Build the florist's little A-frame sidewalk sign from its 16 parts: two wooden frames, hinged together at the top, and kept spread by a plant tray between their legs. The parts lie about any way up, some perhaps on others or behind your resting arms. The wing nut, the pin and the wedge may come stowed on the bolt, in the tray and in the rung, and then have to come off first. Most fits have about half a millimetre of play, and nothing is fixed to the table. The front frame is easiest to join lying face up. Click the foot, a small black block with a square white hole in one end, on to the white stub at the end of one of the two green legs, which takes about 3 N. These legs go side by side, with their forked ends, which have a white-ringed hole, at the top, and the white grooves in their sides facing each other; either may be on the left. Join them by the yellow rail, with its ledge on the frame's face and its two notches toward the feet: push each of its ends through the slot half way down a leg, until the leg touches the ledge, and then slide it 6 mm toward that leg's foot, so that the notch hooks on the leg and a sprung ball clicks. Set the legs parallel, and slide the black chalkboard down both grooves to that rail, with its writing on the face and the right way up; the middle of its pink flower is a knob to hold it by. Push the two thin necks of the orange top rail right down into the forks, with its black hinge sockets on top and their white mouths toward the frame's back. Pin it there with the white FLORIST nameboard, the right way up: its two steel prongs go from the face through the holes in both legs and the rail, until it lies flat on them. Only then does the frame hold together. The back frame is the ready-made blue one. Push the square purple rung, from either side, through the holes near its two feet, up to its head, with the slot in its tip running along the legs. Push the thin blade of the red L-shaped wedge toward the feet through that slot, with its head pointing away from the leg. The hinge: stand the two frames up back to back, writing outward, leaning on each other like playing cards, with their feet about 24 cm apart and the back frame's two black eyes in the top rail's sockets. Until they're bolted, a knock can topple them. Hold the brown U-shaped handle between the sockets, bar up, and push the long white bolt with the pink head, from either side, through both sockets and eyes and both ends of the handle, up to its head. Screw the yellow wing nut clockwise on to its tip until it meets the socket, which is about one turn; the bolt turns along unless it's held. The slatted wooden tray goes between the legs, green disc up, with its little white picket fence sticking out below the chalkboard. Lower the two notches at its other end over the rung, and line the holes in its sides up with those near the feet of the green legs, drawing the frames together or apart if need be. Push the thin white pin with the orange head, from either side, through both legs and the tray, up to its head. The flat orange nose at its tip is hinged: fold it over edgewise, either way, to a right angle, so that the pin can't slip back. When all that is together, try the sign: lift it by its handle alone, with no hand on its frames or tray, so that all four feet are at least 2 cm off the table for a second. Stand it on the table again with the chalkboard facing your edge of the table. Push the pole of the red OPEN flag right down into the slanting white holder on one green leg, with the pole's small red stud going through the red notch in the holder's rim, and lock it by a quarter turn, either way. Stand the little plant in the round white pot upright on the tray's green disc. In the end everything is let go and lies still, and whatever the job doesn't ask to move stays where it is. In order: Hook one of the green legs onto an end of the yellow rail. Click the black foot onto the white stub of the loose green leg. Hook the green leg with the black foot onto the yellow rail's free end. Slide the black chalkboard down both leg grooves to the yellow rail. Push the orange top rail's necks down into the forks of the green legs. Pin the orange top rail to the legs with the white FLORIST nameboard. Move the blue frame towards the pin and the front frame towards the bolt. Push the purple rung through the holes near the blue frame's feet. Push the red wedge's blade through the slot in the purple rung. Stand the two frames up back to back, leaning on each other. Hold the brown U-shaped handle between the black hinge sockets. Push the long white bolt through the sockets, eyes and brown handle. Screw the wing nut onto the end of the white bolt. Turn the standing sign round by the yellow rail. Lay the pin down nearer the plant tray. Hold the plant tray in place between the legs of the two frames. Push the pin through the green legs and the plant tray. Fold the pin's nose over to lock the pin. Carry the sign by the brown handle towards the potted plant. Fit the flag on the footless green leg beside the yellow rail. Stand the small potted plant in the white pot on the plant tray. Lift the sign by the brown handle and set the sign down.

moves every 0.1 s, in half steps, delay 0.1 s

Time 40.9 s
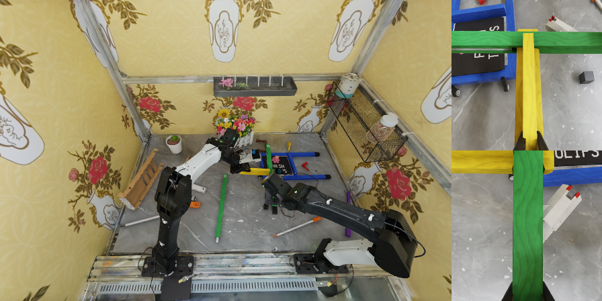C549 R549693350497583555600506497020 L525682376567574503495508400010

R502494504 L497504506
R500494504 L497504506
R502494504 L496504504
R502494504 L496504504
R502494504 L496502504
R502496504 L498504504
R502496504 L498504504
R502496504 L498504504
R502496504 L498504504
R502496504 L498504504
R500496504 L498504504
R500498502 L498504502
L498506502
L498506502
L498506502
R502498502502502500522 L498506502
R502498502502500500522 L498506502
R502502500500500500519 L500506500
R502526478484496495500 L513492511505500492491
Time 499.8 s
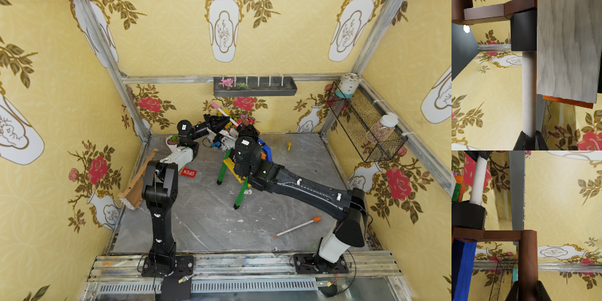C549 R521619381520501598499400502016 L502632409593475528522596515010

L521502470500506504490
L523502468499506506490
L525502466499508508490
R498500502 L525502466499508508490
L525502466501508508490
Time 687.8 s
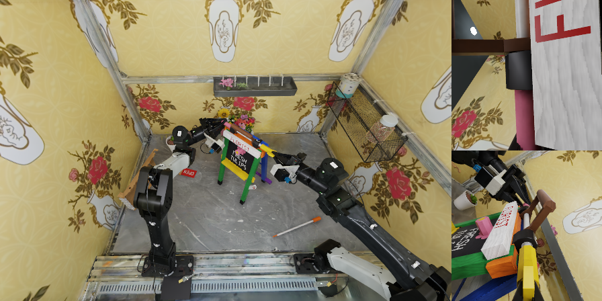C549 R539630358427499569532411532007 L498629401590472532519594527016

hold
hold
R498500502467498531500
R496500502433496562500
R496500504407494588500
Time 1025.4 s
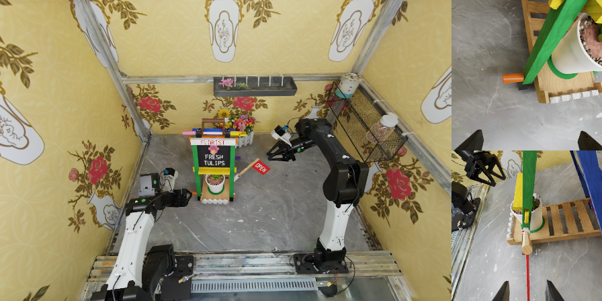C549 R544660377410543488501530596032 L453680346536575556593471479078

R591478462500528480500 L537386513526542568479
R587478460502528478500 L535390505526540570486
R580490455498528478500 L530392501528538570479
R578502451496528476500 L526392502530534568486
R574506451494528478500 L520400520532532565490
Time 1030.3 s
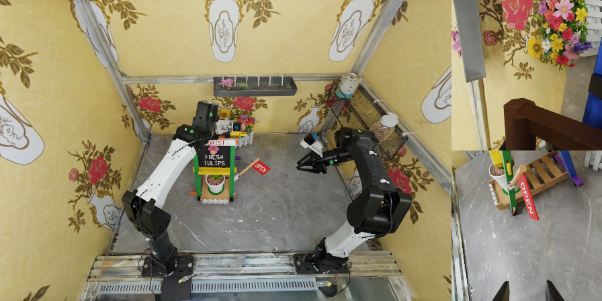C549 R570658363421560513537529588032 L485629402512546588500589454024

L497456470538504501500
L500458472538502501500
L500458472536502501500
L502460472538502503500
L502452474544502500500
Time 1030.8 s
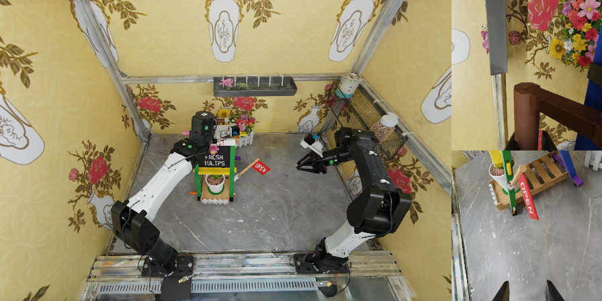C549 R570658363421560513537529588032 L484627399513528595501596472021

L502448472544502500500
L504448472542502498500
L504450478532502499500
L502450482524502498500
L503452484518502498500
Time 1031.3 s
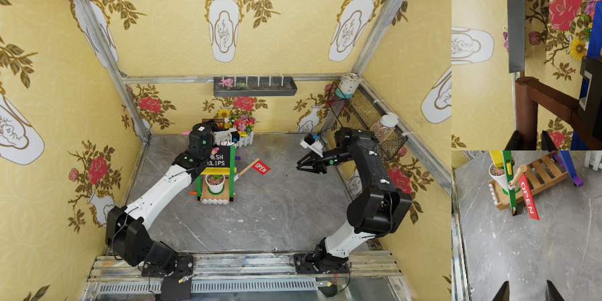C549 R570658363421560513537529588032 L485626396513510599500599490021

L501456484514502499479
L501462484512500499479
L501462484512502499485
L499464484512502497485
L499466486510502497485
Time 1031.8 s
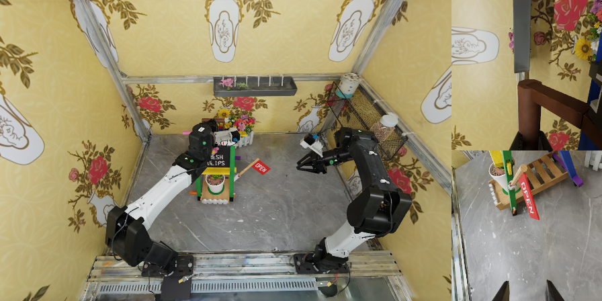C549 R570658363421560513537529588032 L485625396513508599500600492015

L501466488510502497490
L501468490508502497490
L499468490508502497490
L497470492508500497490
L497470494508500497490
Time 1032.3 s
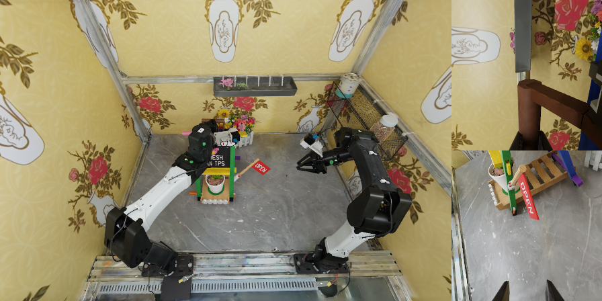C549 R570658363421560513537529588032 L485624395513507599499600493015

L498472496508500497490
L498472498508500497490
L498474498508500497490
L498474498508500497490
L498474498508500497490
L498474498508500497490
L498476498508500497490
L498476498508500495490
L498476498508500495490
L498480500506500495490
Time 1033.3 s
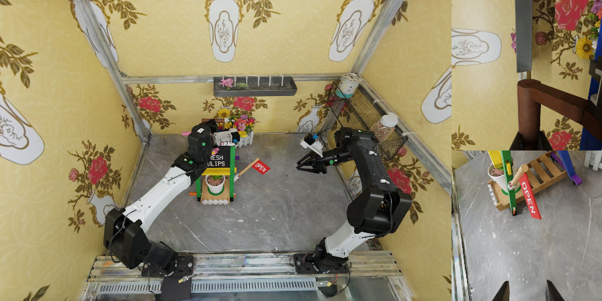C549 R570658363421560513537529588032 L485624395513507599498600493015

L500480500506500495490
L500480500506500495490
L500482500506500495490
L500482500506500495490
L500482500506500495490
L500482500506500495490
L498482500506500495490
L498484500506500495490
L498484500506500495490
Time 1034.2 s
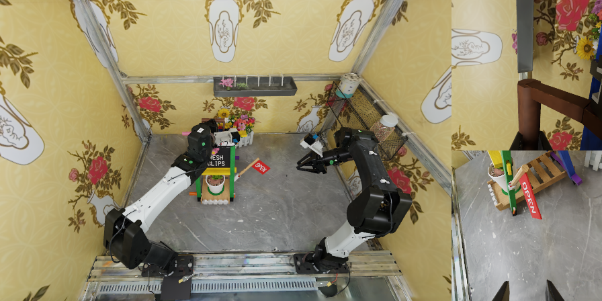C549 R570658363421560513537529588032 L485623395513507599498600494015

L498484500506498495490
L498484500506498495490
L498484500506498495490
L498484500504500496490
L498486500504500496490
L500486500506500495490
L500486500506500495490
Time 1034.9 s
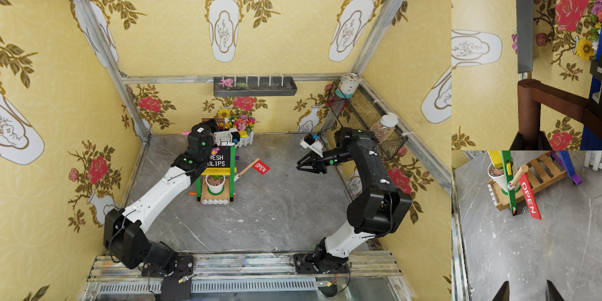C549 R570658363421560513537529588032 L485623395514507599498600493015

L500486500506500495490
L498486500506500495490
L500490500502500498514
L502496500500500500514
L502498502490500501512
L507538511470500505500
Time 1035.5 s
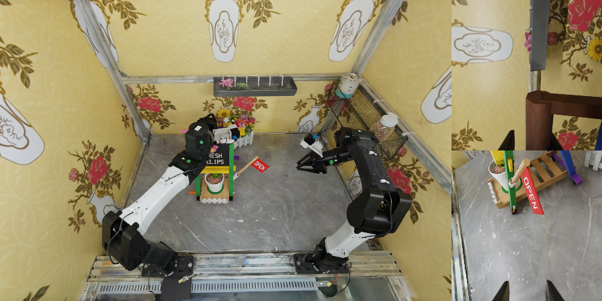C549 R570658363421560513537529588032 L484618394513503599500600497029

L508540519458500502500
L510540523450498500500
L512544523448500499500
L506546522448498499500
L500550520446498497500
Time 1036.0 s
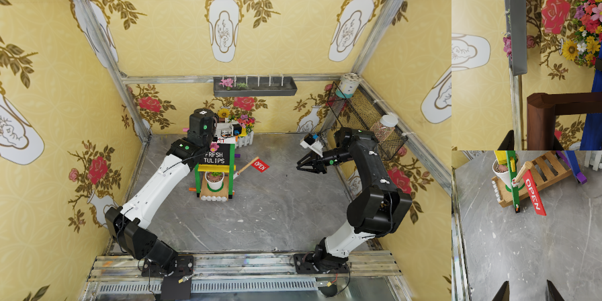C549 R570658363421560513537529588032 L486618394514524596497597477029

L496554520444496497500
L495552516458496498500
L493554513460496497500
L495556510460496497500
L495554514466496499500
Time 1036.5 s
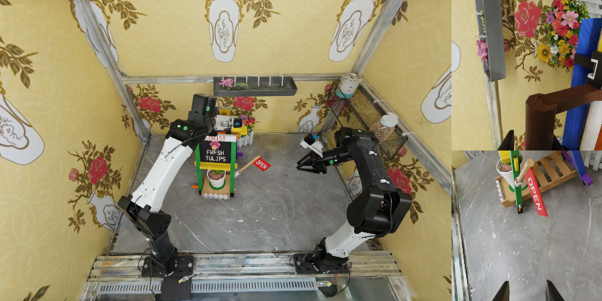C549 R570658363421560513537529588032 L487619396516548586497588452029

L495556514476494498500
L495554510482494500500
L493558511482494502500
L491558511482492504500
L491558511482492504500
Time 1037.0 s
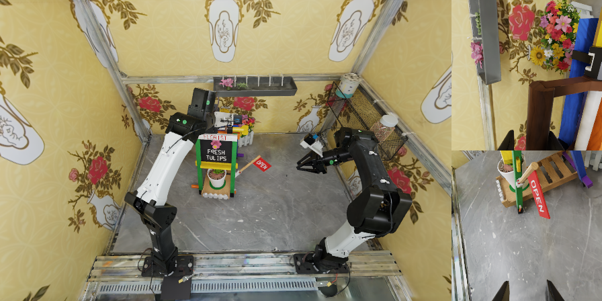C549 R570658363421560513537529588032 L487618397518552584499585448029

L491556511482494506500
L491556509483494508500
L493554509485496507500
L495554508485496509500
L497552506485498509500
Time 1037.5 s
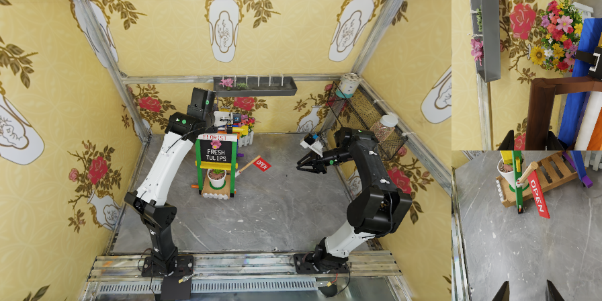C549 R570658363421560513537529588032 L486617398518550585504586449029

L502566496479502512500
L507570491475504512500
L507564489477504512500
L507546487483504510500
L505532486487504507500
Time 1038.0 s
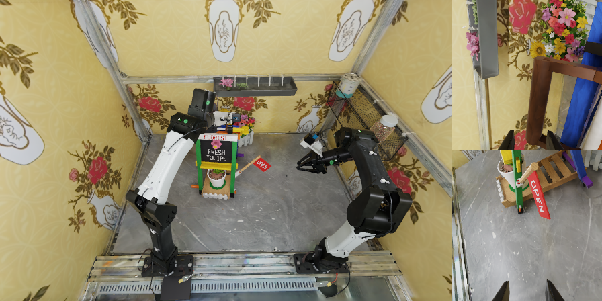C549 R570658363421560513537529588032 L485620400515552584503585447029

L503520488490504505500
L501512492494504503500
L504506496
L504500498
L504500498
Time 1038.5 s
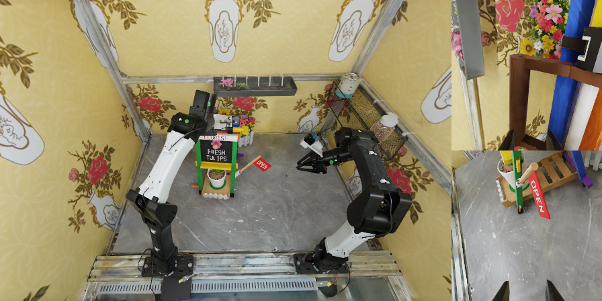C549 R570658363421560513537529588032 L485625398513557581501582442029

hold
hold
L502494500
L502492500
L500492500
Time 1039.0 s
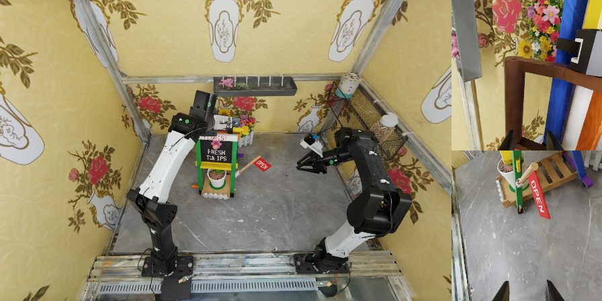C549 R570658363421560513537529588032 L485625398514558580500581441029

L506488505512504501500
L515484511522508500500
L517478513528510502500
L517456513534510497500
L511454507528508498500
L506454505524504496500
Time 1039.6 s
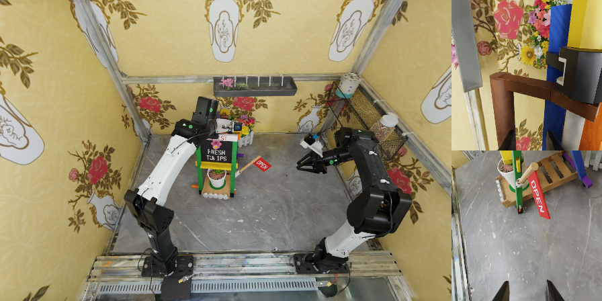C549 R570658363421560513537529588032 L488628400517553583494585447029

L503458506520502494500
L500462504516500495500
L499470508514500495500
L499474512514500495500
L501482516514500495500
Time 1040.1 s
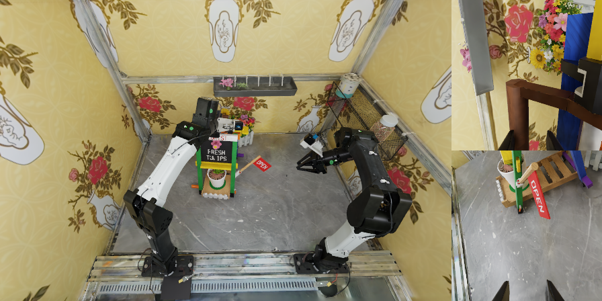C549 R570658363421560513537529588032 L489627402519548586494588453029

L502486520514500495500
L502486522514500495500
L502486522514500495500
L500488522512498497500
L498490520510498497500
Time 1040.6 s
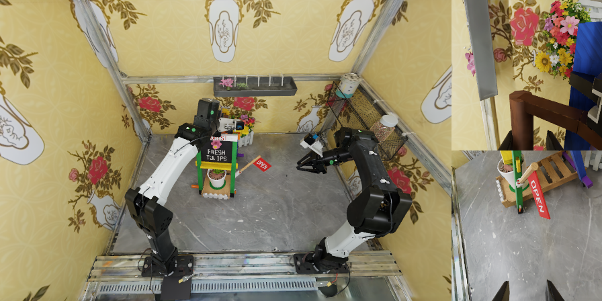C549 R570658363421560513537529588032 L491627404520544588494590457029

L495488516508498497500
L495492514506498497500
L495492512506498497500
L493490513508496497500
L493486511510496497495
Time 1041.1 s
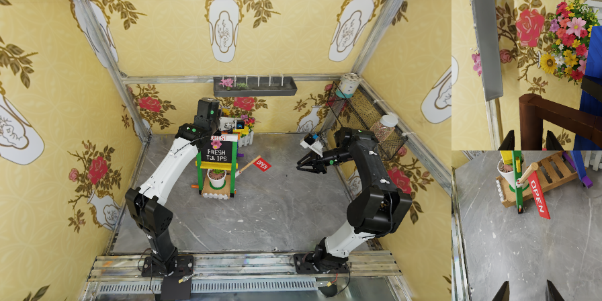C549 R570658363421560513537529588032 L491626405521541589495591459029

L493482509510496497495
L490472505514496497500
L490466501518496496500
L490464495520496496500
L487454489522496496500
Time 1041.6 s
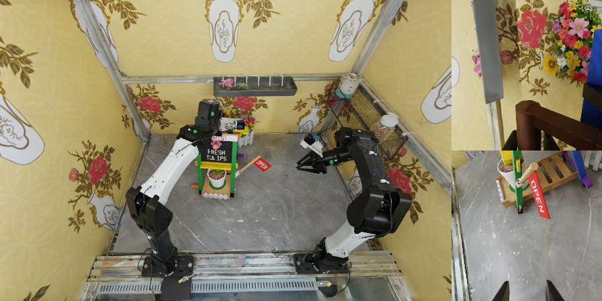C549 R570658363421560513537529588032 L492627406521539590494592461024

L485442485526496494500
L486440483528496494500
L488444481528496494500
L490446481528496494500
L488448483528496494500
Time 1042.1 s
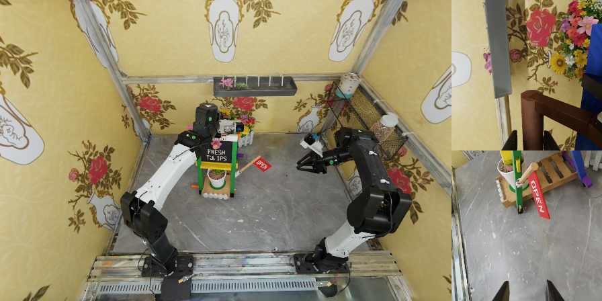C549 R570658363421560513537529588032 L491625404521532592495595468024

L487448485525496492500
L486448483525496492500
L486448481527494492500
L488454483524494494500
L489454485522494494500
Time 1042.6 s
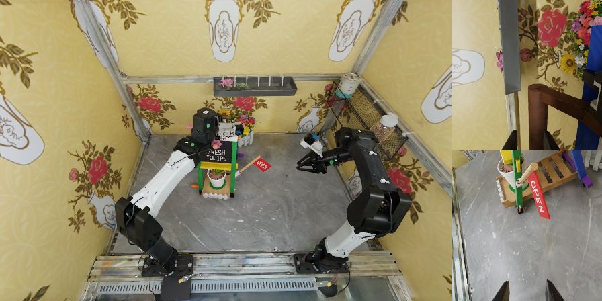C549 R570658363421560513537529588032 L491623401522523595495597478024

L487454485521496492500
L487460487519496492500
L487460489516496495500
L489460493514496495500
L489462493512496495500
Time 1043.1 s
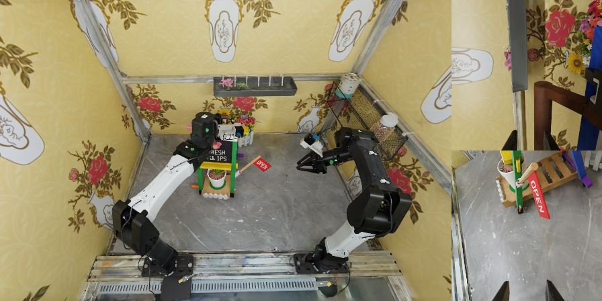C549 R570658363421560513537529588032 L491622400522517596496599483024

L489466493512496495500
L489466493510496495500
L489470493510496495500
L494480497506496495500
L496490498
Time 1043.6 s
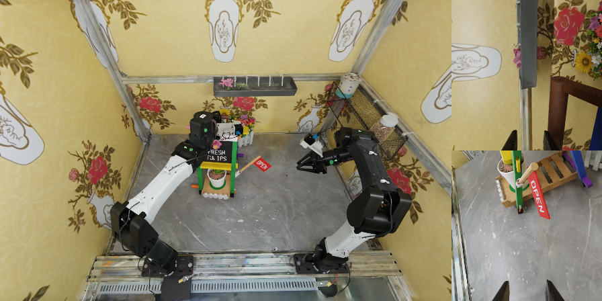C549 R570658363421560513537529588032 L490618399521512597498599488024

hold
L500506502
L500504502
L502504502
L502506502
L502504502
L502504502
L502504502
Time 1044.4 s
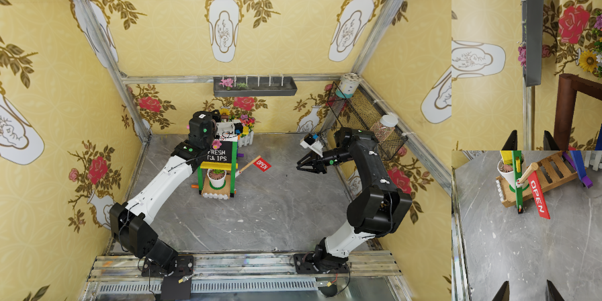C549 R570658363421560513537529588032 L489617399520511597499599489024

L500504502
L502504502
L500512504486502503500
L499518506474500504500
L499524508464500505500
L499534506456502506500
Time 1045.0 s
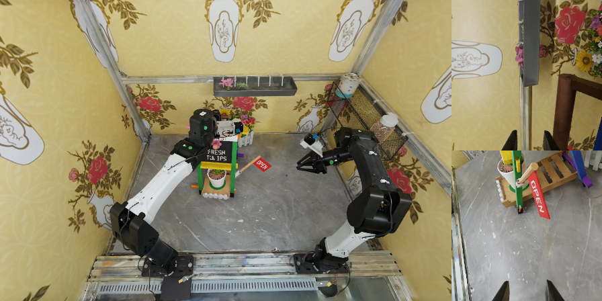C549 R570658363421560513537529588032 L489616399520515597499599484024

L495552506451502508507
L492562505447502509507
L488562503455500508500
L490558499462500507500
L490552497472500506500
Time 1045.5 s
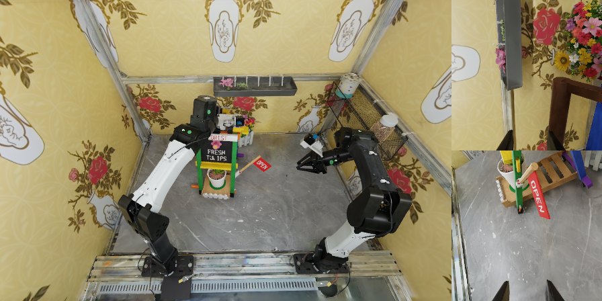C549 R570658363421560513537529588032 L490618401520536591498593464030

L492536503482500506500
L493528511488500503500
L495522516492500501500
L496522522494500501500
L496520524
